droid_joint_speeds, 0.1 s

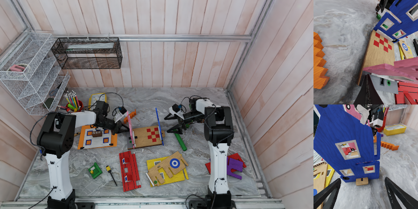R joints 3 135 97 -70 -70 -98, 389 -131 83, -14 94 -32, 98 8 -18, 90. L joints -10 123 74 -24 53 35, 390 96 34, 3 -81 -58, -82 -35 45, 1. Camera -124 -62 877, 64 -1 -77, -1 -100 0

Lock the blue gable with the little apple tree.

[0.05, -0.11, 0.09, -0.04, 0.38, 0.79, 0.04, 0.00, 0.00, 0.00, 0.00, 0.00, 0.00, 0.98]
